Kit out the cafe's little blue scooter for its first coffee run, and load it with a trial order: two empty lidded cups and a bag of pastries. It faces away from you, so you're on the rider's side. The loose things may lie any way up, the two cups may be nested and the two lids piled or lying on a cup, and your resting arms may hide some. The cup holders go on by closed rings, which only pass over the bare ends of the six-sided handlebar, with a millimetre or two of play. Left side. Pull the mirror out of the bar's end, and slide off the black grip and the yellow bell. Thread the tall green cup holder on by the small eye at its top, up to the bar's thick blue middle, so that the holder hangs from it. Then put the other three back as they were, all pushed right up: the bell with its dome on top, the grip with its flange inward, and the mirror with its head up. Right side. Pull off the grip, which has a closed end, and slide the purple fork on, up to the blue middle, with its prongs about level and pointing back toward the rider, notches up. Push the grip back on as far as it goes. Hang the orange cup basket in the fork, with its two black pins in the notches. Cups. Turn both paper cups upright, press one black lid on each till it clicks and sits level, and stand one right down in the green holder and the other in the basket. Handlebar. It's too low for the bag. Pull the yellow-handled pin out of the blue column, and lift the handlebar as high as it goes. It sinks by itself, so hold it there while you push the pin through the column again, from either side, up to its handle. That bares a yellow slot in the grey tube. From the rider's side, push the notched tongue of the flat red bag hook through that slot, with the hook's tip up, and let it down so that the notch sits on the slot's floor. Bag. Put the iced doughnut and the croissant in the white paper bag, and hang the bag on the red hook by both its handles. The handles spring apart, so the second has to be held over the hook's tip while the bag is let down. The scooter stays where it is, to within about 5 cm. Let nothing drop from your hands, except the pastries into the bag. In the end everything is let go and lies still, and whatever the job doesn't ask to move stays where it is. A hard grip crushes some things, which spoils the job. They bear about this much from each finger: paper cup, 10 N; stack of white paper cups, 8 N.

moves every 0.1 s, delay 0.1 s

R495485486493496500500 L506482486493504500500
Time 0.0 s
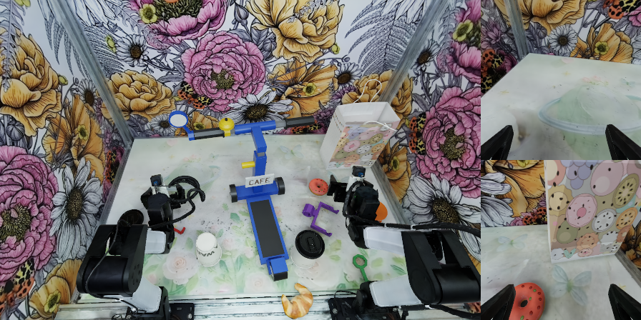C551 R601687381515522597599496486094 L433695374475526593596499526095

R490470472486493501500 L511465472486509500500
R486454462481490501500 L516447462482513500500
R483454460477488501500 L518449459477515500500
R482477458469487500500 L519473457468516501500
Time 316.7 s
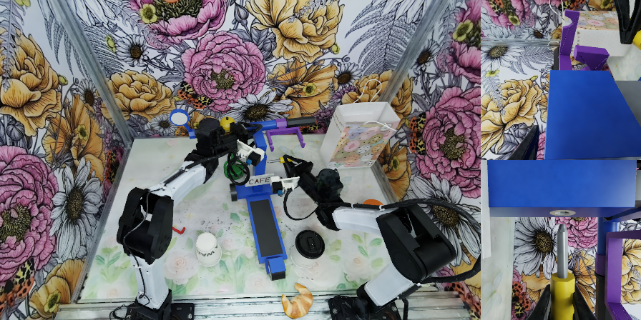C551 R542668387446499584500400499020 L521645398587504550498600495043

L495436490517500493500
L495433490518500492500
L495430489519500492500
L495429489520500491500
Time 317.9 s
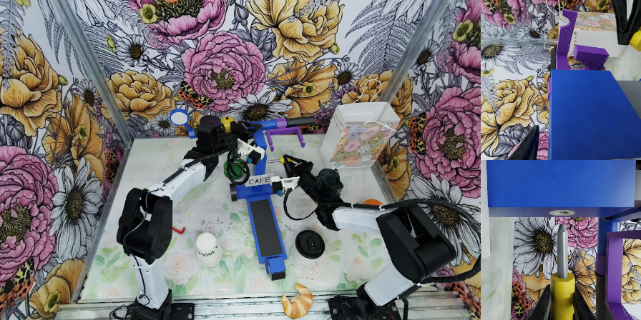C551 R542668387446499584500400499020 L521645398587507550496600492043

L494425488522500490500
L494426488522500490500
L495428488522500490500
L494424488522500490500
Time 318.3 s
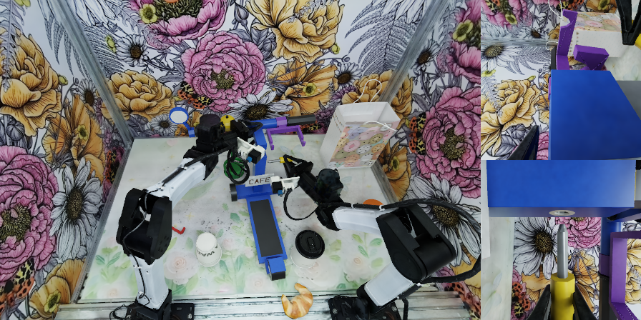C551 R542668387446499584500400499020 L521643398587506550497600493043

L494426488522500490500
L494427488522500490500
L494429488522500490500
L494422488521500490500
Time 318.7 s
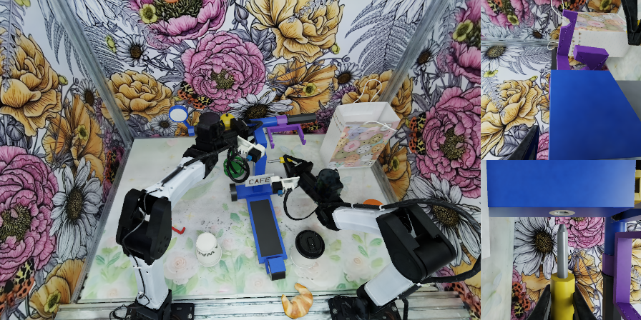C551 R542668387446499584500400499020 L521641398587506549497600493043

L494424488521500490500
L494425488521499490500
L494429488522499490500
L494423488521499490500
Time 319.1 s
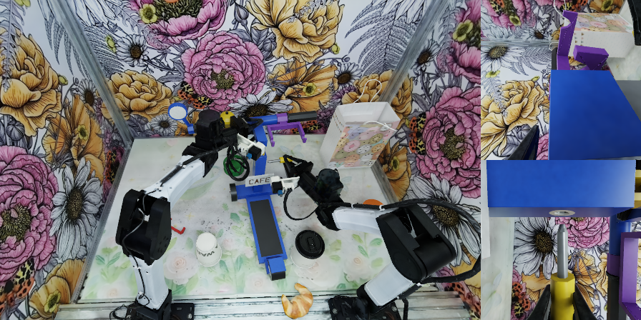C551 R542668387446499584500400499020 L521639398587506549497600494043

L494424488521499490500
L494425488521499490500
L494429488521499490500
L494416487521499490500
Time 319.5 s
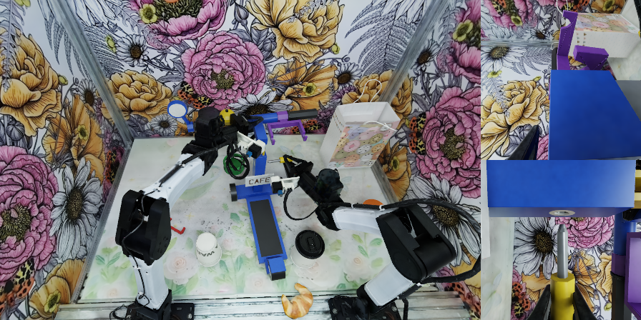C551 R542668387446499584500400499020 L521637398587506549497600494043

L494418487521499490500
L493420487521499490500
L494427487521499490500
L493416486521499490500
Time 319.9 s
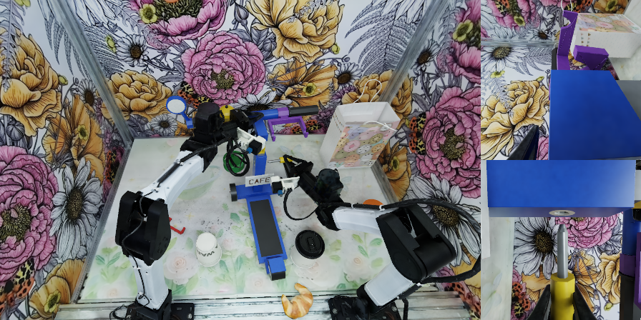C551 R542668387446499584500400499020 L522633398587506549497600494043

L493418486521499490500
L493422486521499490500
L493430486521500490500
L493418486520500490500
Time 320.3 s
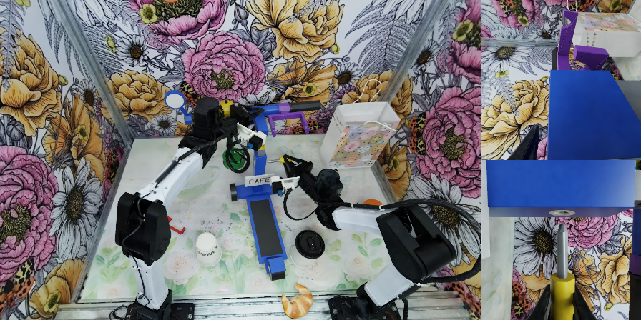C551 R542668387446499584500400499020 L521628398587505549497600495043

L493420486520499491500
L493423486520500491500
L494416485520501490500
L494424485519501491500
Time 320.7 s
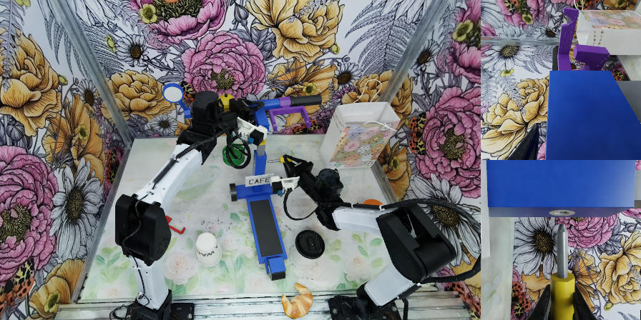C551 R542668387446499584500400499020 L521621398586505551497600495043

L495430484519502491500
L495423484519502491500
L496429483518503492500
L496416482518503492500
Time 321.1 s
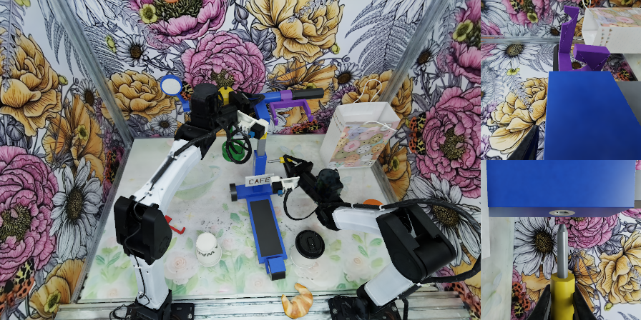C551 R542668387446499584500400499020 L521614398585504552498600496043

L496425483518503491500
L496422483517503492500
L496422484515503492500
L497429484515504492500
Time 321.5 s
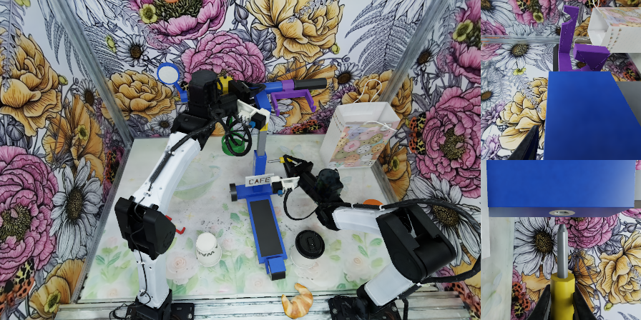C551 R542668387446499584500400499020 L521605398585505552497600495043

L496440485516503492500
L497452485516503492500
L497457485514504492500
L497458485514504492500
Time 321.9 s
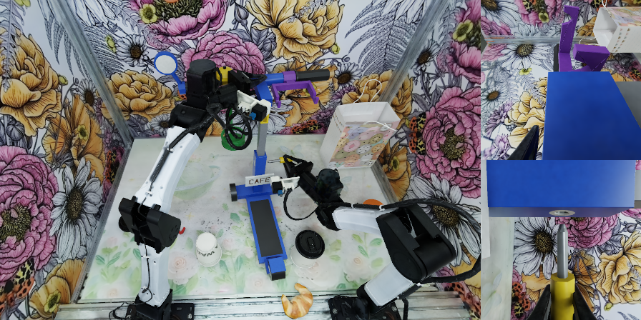C551 R542668387446499584500400499020 L521600398585504553498600497043

L497457485514504492500
L497458485514504493500
L497458485515504493500
L497459485515504493500
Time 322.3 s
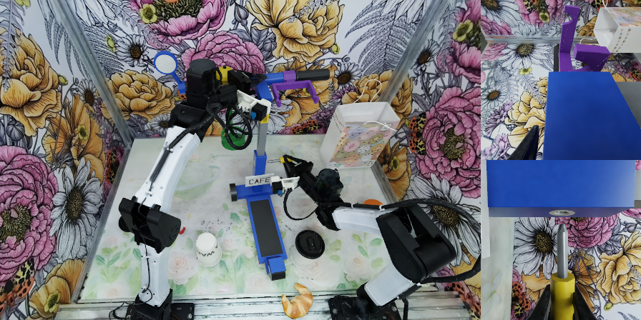C551 R542668387446499584500400499020 L521600398585503553498600497043

L497460485514504493500
L498460485514504493500
L497456485514504493500
L497452485514504493500
L497449485514504493500
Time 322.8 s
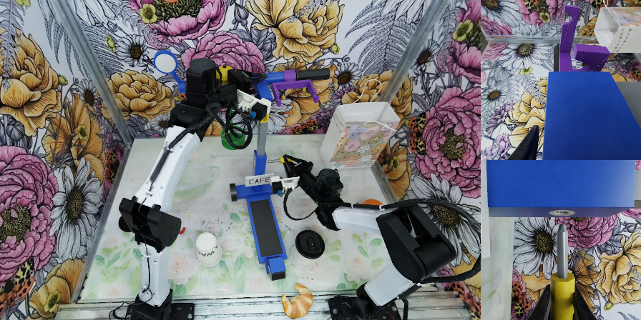C551 R542668387446499584500400499020 L521599398585503553498600497043

L497449485514504493500
L498453485514504493500
L497455485515504493500
L497454485517503492500
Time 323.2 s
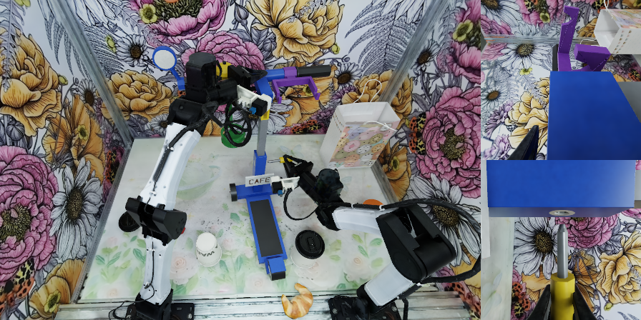C551 R542668387446499584500400499020 L521597398585505552497600494043

L497454485517503492500
L497454485517503492500
L497454485518503492500
L497454485517503492500
L497455485517503492500
R497501500 L497455485517503492500
R493502500 L497455486517503492500
R490502500500499500490 L497456486517503492500
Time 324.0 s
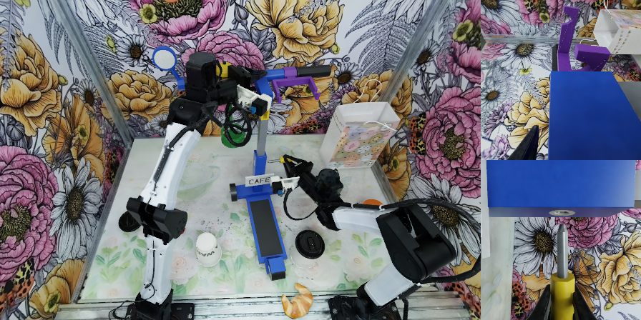C551 R541668387446499584500400499020 L521597398585505552497600494043

R488500499 L497456486517503492500
R487497498501498501490 L497456486517503492500
R487494498 L497456486517503492500
R487493498 L497456486517503492500
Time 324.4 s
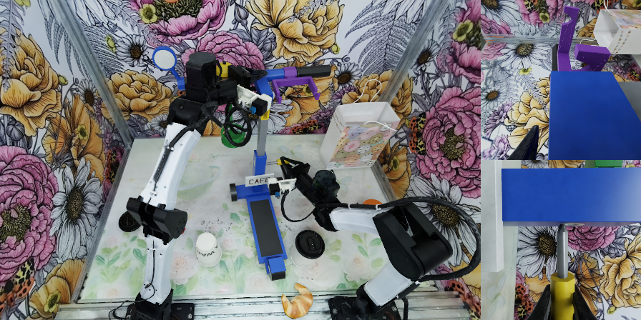C551 R539670387446501584499400500020 L521597398585505552497600494043

R485493498501497501490 L497456486517503492500
R482493497501495501490 L497456486517503492500
R479493496501494501490 L497456486517503492500
R476493494501494501490 L497456486517503492500
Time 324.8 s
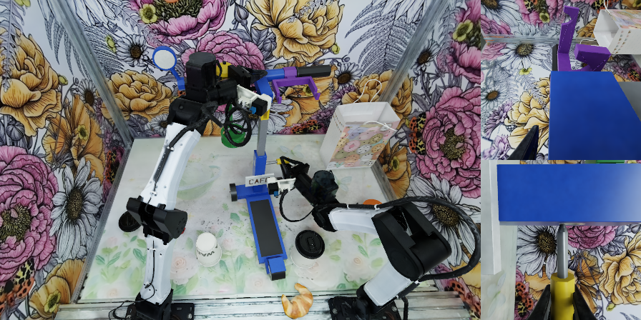C551 R539670387448500586499400500020 L521597398585505552497600494043

R475494493501493501490 L497456486517503492500
R475494492501492501490 L497456486517503492500
R475494492501491501490 L497456486517503492500
R475494492501490501490 L497456486517503492500
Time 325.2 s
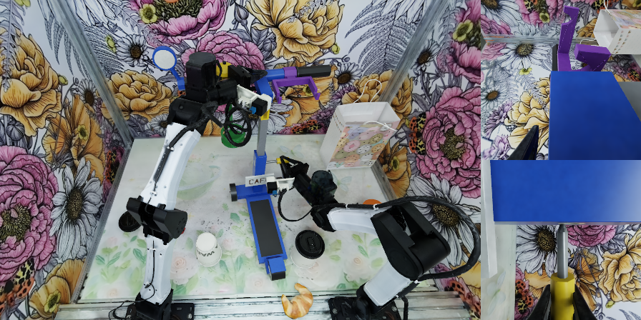C551 R539670388450500587499400500020 L521597398585505552497600494043

R475494492501490501490 L497456486517503492500
R475494491501490501490 L497456486517503492500
R475494491501490501490 L497456486517503492500
R475494491501490501490 L497456486517503492500
R475494491501490501490 L497456486517503492500
R476494491501490501490 L497456486517503492500
R482494492501491501490 L497456486517503492500
R488494494501492501490 L497456486517503492500
R488494494501491501490 L497456486517503492500
R493494495501492501490 L497456486517503492500
R496494496501493501490 L497456486517503492500
R499495496501494501490 L497456486517503492500
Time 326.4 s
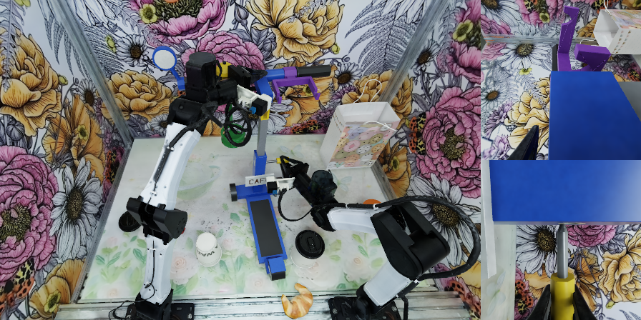C551 R539670388449500586500400500020 L521597398585505552497600494043

R500495497501495501490 L497456486517503492500
R502495497501496501490 L497456486517503492500
R505495498501497501490 L497456486517503492500
R508495499 L497456486517503492500
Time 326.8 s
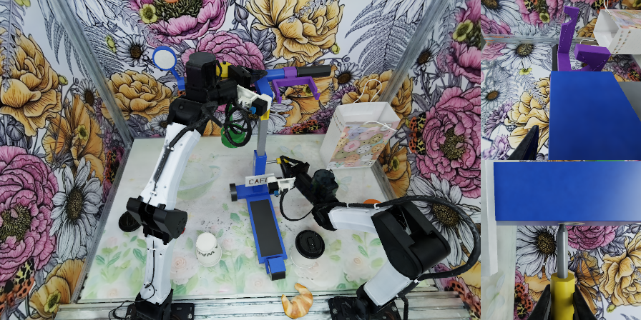C551 R539670388446500584500400500020 L521597398585505552497600494043

R511495500 L497456486517503492500
R511495500501501501490 L497456486517503492500
R510495499 L497456486517503492500
R510495500 L497456486517503492500
